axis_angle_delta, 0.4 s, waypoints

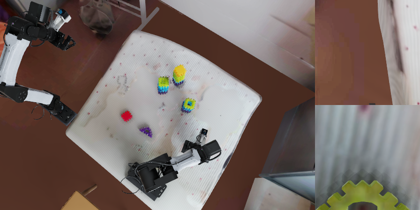R 268 -423 22, 27 7 -96, 26 -97 0, 93. L 274 352 315, 48 0 -88, 0 -100 0, 94. Camera 30 -353 1234, 25 18 -95, 60 -80 0

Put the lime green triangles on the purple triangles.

right position: 0.1 0.3 -0.7; rotation: 0.76 0.51 -0.41 0.9; gripper: 9.4
left position: 0.0 0.0 0.0; rotation: 0.12 -0.42 -0.90 0.1; gripper: 9.5
